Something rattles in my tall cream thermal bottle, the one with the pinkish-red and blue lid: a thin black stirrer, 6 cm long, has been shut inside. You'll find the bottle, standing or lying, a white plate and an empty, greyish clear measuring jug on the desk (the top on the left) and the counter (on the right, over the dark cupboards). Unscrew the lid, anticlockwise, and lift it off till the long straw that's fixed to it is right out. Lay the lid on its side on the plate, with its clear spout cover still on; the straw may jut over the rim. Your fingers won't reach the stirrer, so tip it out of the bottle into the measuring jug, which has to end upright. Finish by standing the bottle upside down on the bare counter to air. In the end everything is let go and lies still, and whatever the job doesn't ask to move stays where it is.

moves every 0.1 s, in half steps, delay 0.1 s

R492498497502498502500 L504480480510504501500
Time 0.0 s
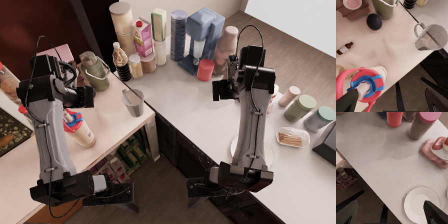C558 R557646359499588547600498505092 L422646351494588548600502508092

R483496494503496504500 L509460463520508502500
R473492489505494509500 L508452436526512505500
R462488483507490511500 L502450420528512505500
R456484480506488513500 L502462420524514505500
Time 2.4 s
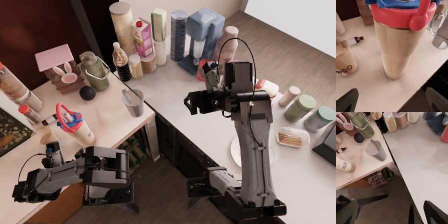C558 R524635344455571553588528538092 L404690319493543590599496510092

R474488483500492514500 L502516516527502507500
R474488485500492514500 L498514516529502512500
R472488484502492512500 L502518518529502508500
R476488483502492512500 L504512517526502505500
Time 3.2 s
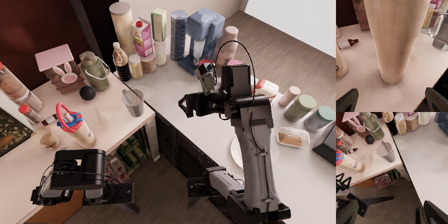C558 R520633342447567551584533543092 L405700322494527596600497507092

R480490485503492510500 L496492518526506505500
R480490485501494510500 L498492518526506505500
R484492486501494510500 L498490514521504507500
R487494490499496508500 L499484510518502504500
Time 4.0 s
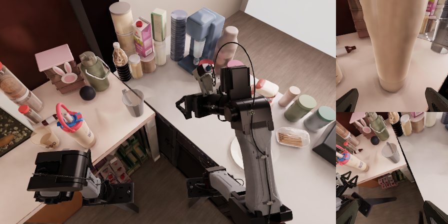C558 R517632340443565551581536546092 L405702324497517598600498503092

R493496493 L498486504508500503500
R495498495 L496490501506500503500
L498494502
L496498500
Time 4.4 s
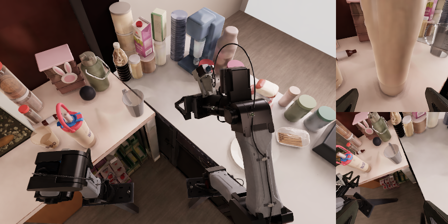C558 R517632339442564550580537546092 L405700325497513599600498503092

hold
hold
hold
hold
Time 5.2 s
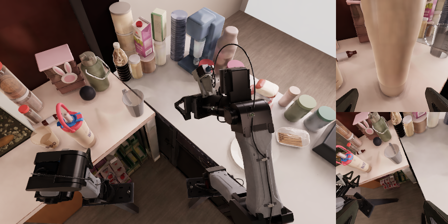C558 R516632339441563550580537547092 L404700325497513599600499503092

hold
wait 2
L499504512502506500500
L499508522506514501500
L504512533507520491500
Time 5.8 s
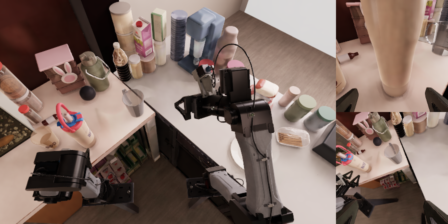C558 R516632339441563550580537547092 L403701326500513599600505500092

L505512539508524485500
L501506544510526487500
L500504548510528485500
L504500547508528483500
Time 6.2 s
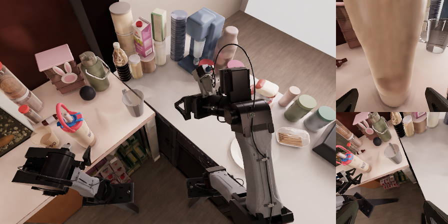C558 R516632339441563550580537547092 L403704333515510598599505484092

L509498543506526483500
L508496533507520489500
L507496527507516493500
L507496521505514493500
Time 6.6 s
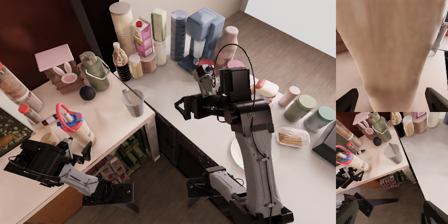C558 R516632339441563550580537547092 L404704339528506596596501472092

L508494519505512495500
L508496517504510497500
L510496515504510497500
L512496516503510494500
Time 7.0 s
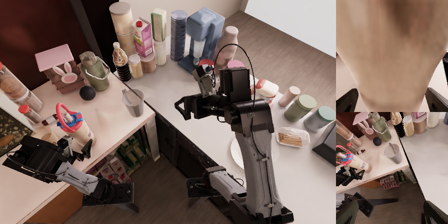C558 R516632339441563550580537547092 L404704342533505594594500466092

L510496515502510496500
L507496509502506496500
L505498505501504494500
L506498503
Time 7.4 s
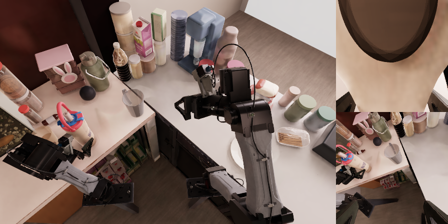C558 R516632339441563551580537547092 L405704344536504593593501464092

L506498503
L506500503500502496466
L506500503500502496466
L506500501500502496483
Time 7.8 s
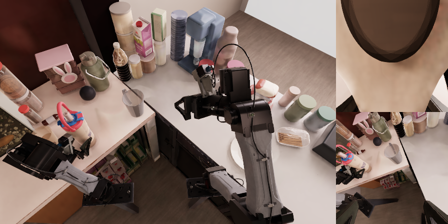C558 R516632339441563551580537547092 L405704344537504593593501463075

L504500500500502496483
L504500500500500496483
hold
hold
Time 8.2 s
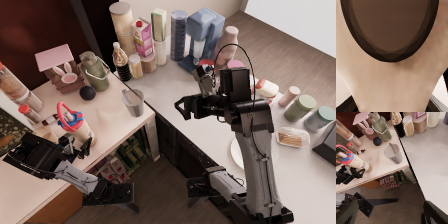C558 R516632339441563551580537547092 L405704344537503593593500463075

hold
hold
hold
R500500502 L504490499497500506490
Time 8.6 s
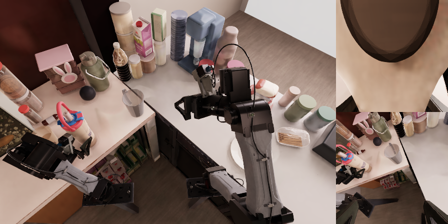C558 R516632339441563551580537547092 L405704344537503593593499463075

R498502504 L506478497496498514490
R495504505 L518462502495502526490
R493508505 L529446510496506536490
R493510507 L537434523503516539490
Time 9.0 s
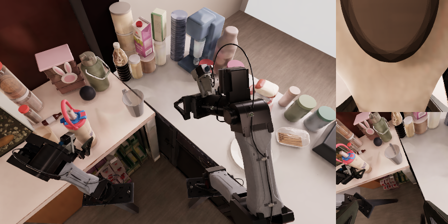C558 R515632340441563550580537548092 L408702345538513592592505461075

R493510507 L544430532507524537490
R493510507 L547432540512530534490
R493510507 L540426549517532540490
R495512507 L532414554525532545490
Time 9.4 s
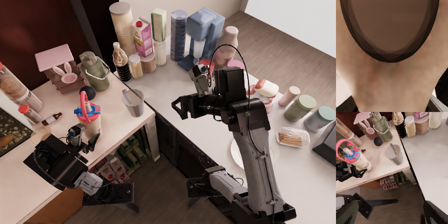C558 R514633341441563550579536549092 L418696350550521584583515447075

R495512507 L535408557527534544490
R497508506 L519424541526524533490
R497508506 L519422541528522534490
R495508505 L527416544528524536490
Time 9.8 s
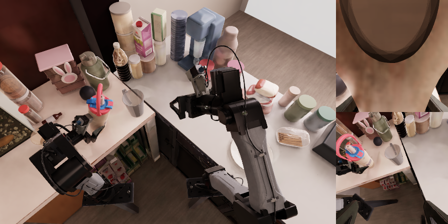C558 R512635342441563550580536548092 L424691357559526577571528436075

R496508503 L521418539528522532490
R496508503 L523410541532522534490
R495510505498502502500 L529408544532524534490
R497508506 L528412538531520530490
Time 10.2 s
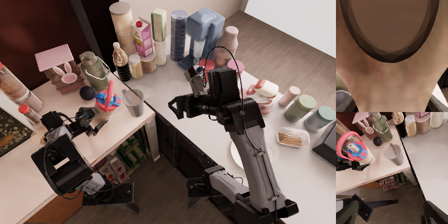C558 R511636343441563550580537548092 L430685362565531570559538428075

R495508505 L530404538534520532490
R493508505500502502500 L536402539532522536490
R494508503 L530408536532520532490
R496510503 L532404536536520533490
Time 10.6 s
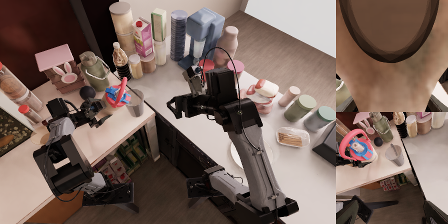C558 R510638344440563549579537549092 L437678368568536564544549425075

R495506505 L535410530533518530490
R495506505 L540408531533518530490
R498506504 L524418521529514524490
R497506506 L518424516528510520490
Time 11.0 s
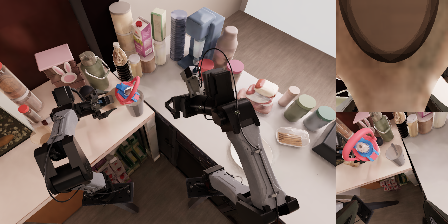C558 R508638344439562550579537549092 L443674372569541560532557424075

R497506506 L516426516528510518490
R495506505 L522424519528512518490
R497506506 L520422517526510515490
R497506506 L516426514525510513490
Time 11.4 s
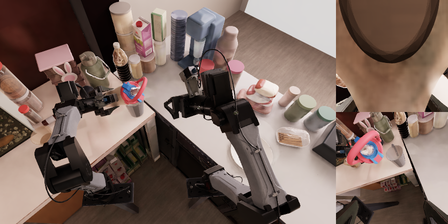C558 R508639344439562550579537549092 L446671374568544558524561425075

R497506506496504498500 L513432512523508511490
R497506506496504498500 L512432514525508511490
R499506508496504498500 L512434514525508509490
R499506508 L513434512523508509490
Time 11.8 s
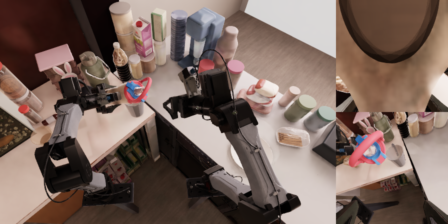C558 R507639344440563550579537549092 L449670375568546557520563425075

R499504508 L507436511521506507490
R499504506 L503440508522506505490
R501504506 L501444508520506502490
R499502506 L501444506520504502490
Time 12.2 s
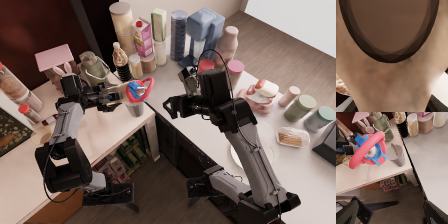C558 R507639345440563550579537549092 L449669376568546557518565426075

R499502506 L501444506520504502490
R500502504 L501444506520504502490
L501450504518504502490
L504460500514504500490
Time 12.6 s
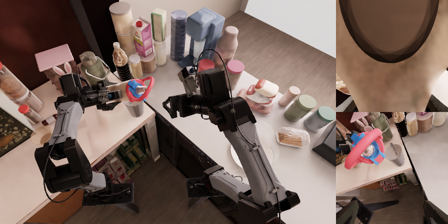C558 R507640345441564550580537547092 L449666377568545558517568428075

L502472496510504499490
L502480496506502499490
L500488498
L498496500
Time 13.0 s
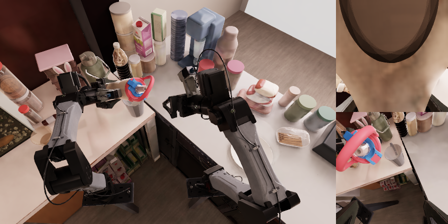C558 R507640345441564550580537547092 L450662376569542559516571431075

hold
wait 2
R489508511500500500500
R475518521498502498500
R467534526495504495500
